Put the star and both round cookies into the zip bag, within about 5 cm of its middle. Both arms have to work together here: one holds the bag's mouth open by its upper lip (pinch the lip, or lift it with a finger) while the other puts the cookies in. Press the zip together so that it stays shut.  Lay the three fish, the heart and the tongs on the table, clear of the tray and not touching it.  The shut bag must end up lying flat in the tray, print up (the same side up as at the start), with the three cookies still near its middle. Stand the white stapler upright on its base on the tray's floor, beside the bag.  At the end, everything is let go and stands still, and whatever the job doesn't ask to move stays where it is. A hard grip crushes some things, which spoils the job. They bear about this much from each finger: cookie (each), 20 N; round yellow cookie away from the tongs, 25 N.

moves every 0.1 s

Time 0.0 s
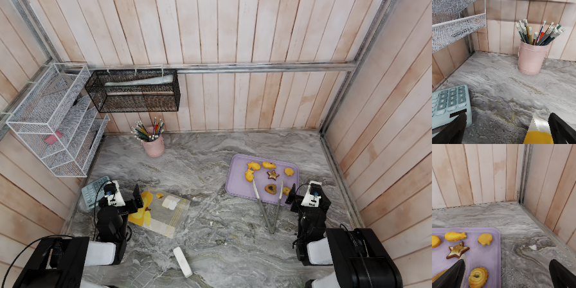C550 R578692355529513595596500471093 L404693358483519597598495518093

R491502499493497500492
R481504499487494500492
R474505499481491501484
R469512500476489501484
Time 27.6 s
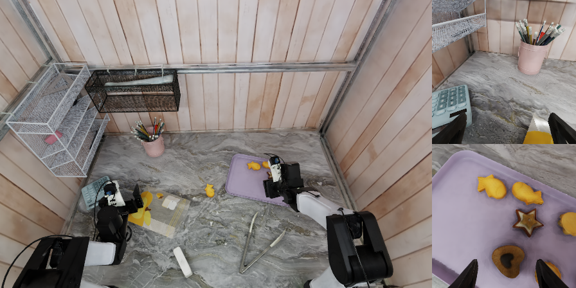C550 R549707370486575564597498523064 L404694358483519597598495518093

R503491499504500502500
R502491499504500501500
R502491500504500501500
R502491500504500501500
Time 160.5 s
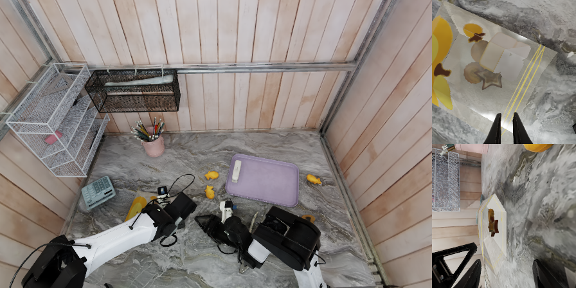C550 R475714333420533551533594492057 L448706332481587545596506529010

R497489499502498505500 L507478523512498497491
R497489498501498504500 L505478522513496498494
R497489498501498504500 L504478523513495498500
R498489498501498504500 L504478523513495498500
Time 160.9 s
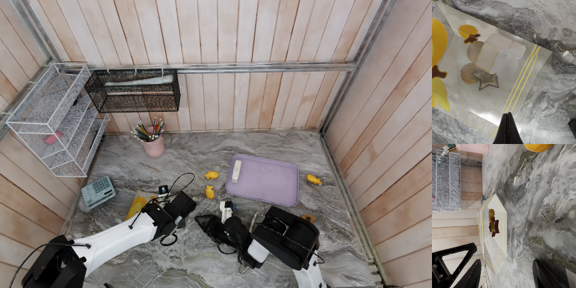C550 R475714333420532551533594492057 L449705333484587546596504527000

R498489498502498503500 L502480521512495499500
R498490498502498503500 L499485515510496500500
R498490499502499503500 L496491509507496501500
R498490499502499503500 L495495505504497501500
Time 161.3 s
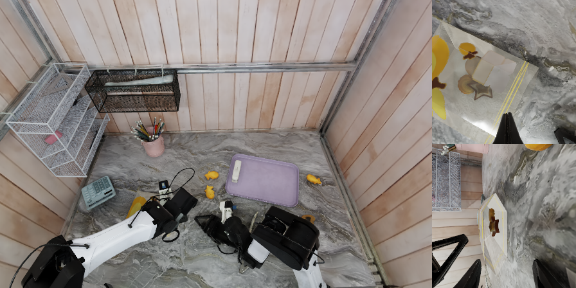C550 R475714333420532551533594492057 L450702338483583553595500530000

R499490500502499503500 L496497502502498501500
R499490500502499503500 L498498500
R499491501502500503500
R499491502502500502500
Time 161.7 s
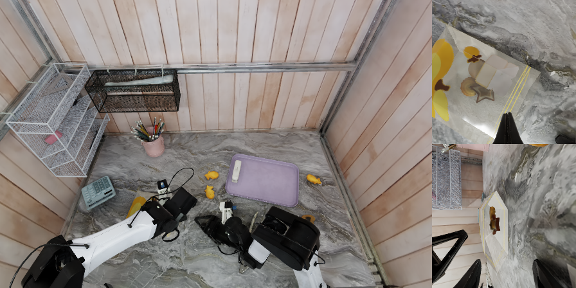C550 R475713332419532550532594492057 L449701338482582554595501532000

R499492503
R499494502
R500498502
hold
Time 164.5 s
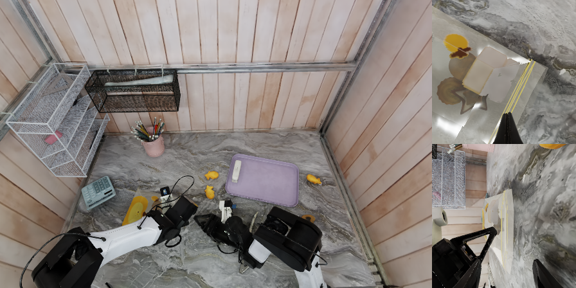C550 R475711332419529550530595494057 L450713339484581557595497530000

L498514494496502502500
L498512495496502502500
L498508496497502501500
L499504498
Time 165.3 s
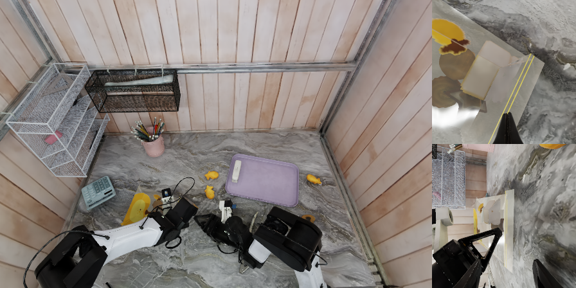C550 R475711332419529550530595494057 L450716338485582555596498528000

L498502497
L498501498
L498501498
L498500499
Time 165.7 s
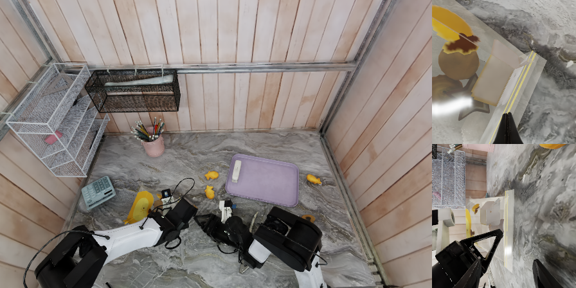C550 R475711332419529550530595494057 L450716338485582555596499528000

hold
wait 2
L501493502502499499500
L502487503504499498500
L503478504506499496500
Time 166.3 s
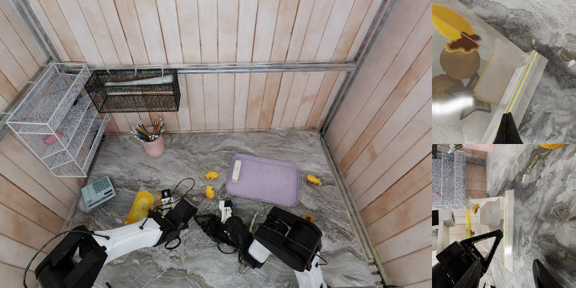C550 R475711332419530550530595494057 L450716337484583554596500528000

L503470506509499493500
L505455509513499490500
L505446510516499487500
L492442505514498490540
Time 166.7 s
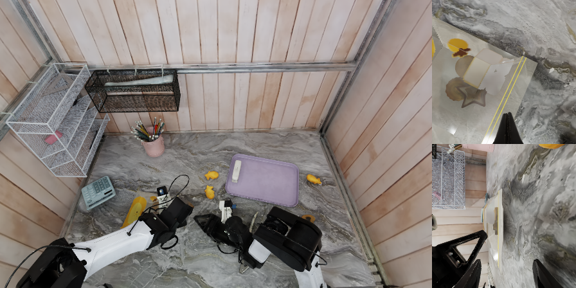C550 R475711332419530550531595493057 L450708338490580560596492528000

L478443499512496494540
L467454493507496499534
L461465489503495504509
L459473488500496507505
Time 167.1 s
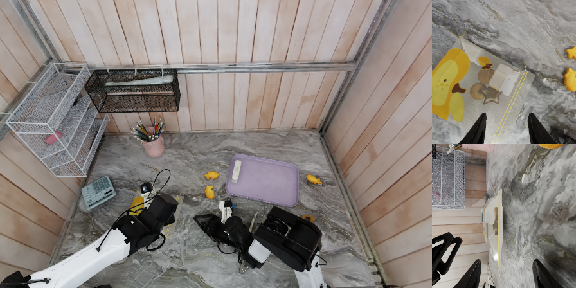C550 R475711332419530550531595493057 L442693335491575565594486530047

L458475487499496508500
L459472488500496507500
L463470490502497506500
L475474494503498505500
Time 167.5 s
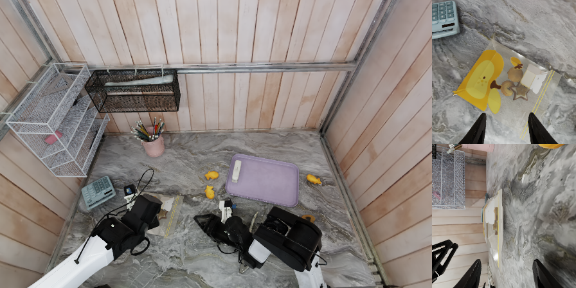C550 R475711332419530550531595493057 L429689330482577561594494535048

L480474497504498504500
L483474500504498503500
L482473501505498502500
L485473502506498501500
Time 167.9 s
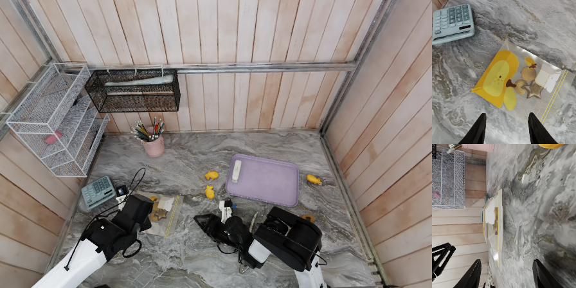C550 R475711332419530550531595493057 L423687327478578558593500536048

L488475503506499501500
L493478505506499500500
L494478506507499500500
L495477506507499499500
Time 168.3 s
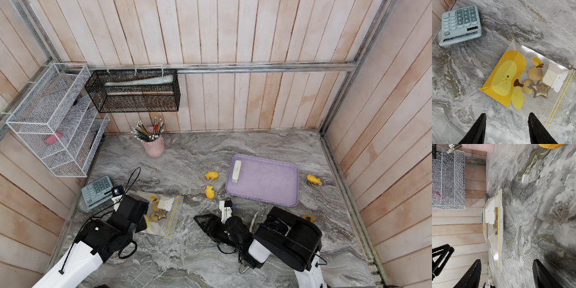C550 R475711332419530550531595493057 L420685326475579557593503537048

L493476506508499499500
L493475506508498499500
L495477506508499499500
L497478507507499499500
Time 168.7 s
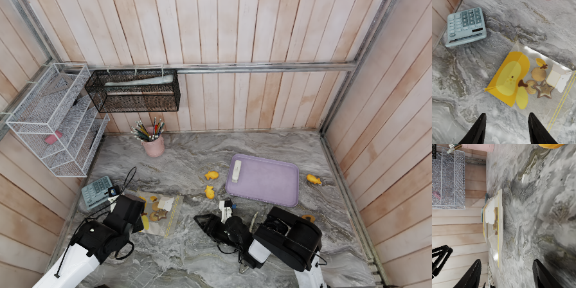C550 R475711332419530550531595493057 L418684325474578557593504537048

L499480508508499498500
L500480509508499498500
L500481509508499498500
L500481509508499498500
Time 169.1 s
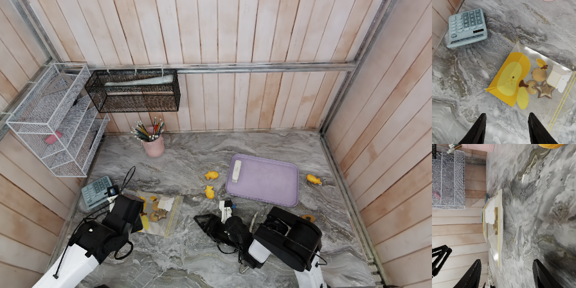C550 R475711332419530550531595493057 L418683325474578557593503537048

L500483508507499498500
L500488507506499499500
L501493505504499499500
L500497504
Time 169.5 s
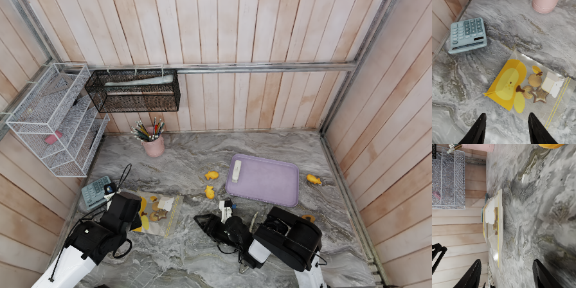C550 R475711332419530550531595493057 L418679326475575561593500538048

L501498502
hold
hold
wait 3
R491502501500501501500
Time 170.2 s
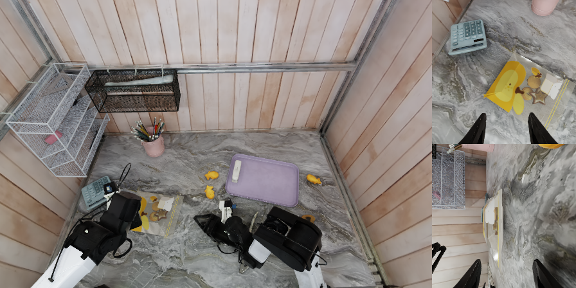C550 R475712332419530550531595493057 L418679327475575562592500538048

R483504502
R475506503500502501500
R471505503500503501500
R471505504499504501500
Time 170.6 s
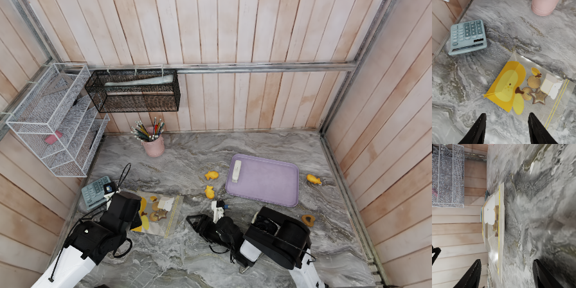C550 R466713333418528549530595495057 L418679327475575562592500538048

R473507505499505500500
R479508506498505499500
R483509506498505499500
R487510506497504498500
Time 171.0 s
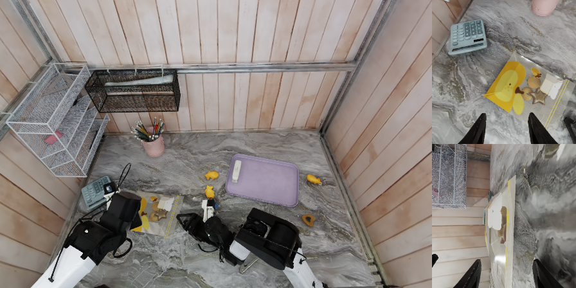C550 R457713335418526551528596496057 L418679327475575562592499538048

R488510505497504498500
R488510504497503497500
R487510503497503497500
R492510501497502497500
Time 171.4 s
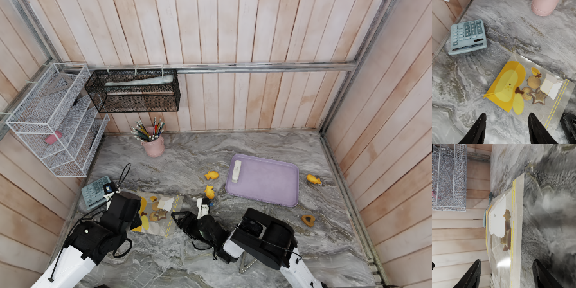C550 R452713337419526552528596495057 L418679327475575562592499538048

R493510501497502497500
R494510501497502497500
R493510502497502497500
R495510500498502497500
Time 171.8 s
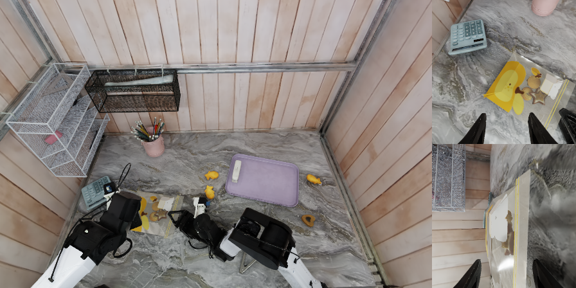C550 R450713338419527552528596495057 L418679327475575562592499538048

R495510500498502498500
R495509500498502498500
R493509501498502498500
R496510500498502497500
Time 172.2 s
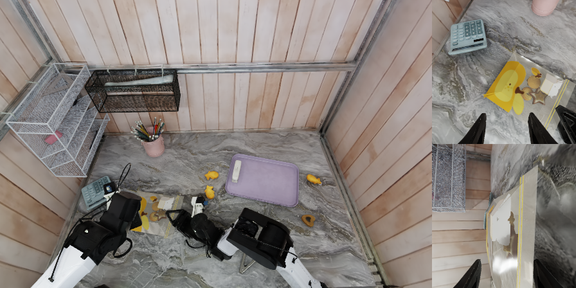C550 R448713338419526552528596495057 L418679327475575562592499538048

R498510499498502497500
R501510498498501497500
R501510498498501497495
R501510498498501497495
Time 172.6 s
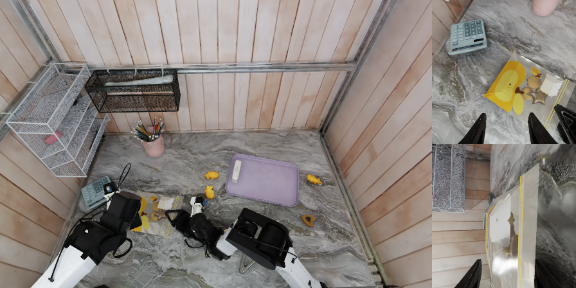C550 R447713338419527552528596494054 L418679327475575562592499538048

R501509498498501498492
R501507498498501498492
R501506499498501499492
R501503499499501499492
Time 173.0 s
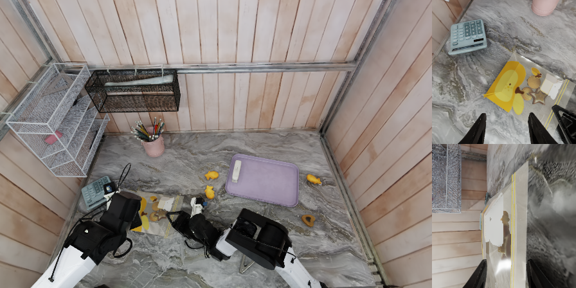C550 R447715338420529553530595493043 L418679327475575562592499538048

R500502500499500500492
R500501500499500500492
R500501499499500500492
R500501499500500500492
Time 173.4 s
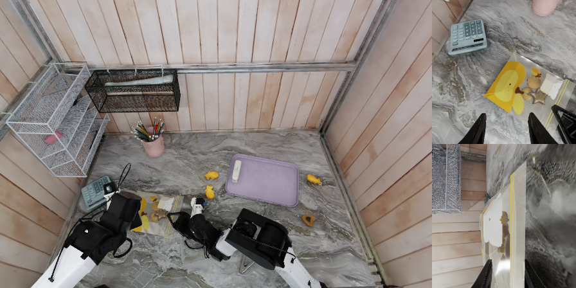C550 R447715338420529553530595493032 L418679327475575562592499538048

R500501499500500500492
R500501499500500500492
R500501499500500500492
R500501499500500500492
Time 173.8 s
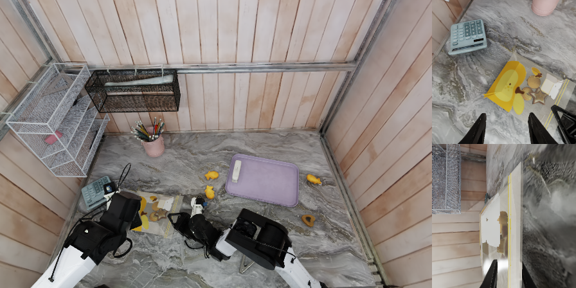C550 R447715338420529553530595492021 L418679327475575562592499538048

R500501499500500500492
R500501500500499500492
R501502499500499499493
R501503499500499499493
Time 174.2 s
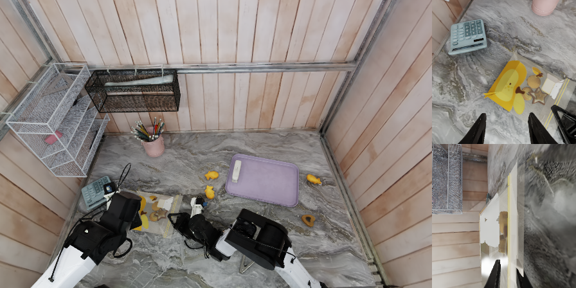C550 R447714338420528553529596493015 L418679327475575562592499538048

R501503499500499499495
R501503499500499499495
R501503499500499498506
R501503500
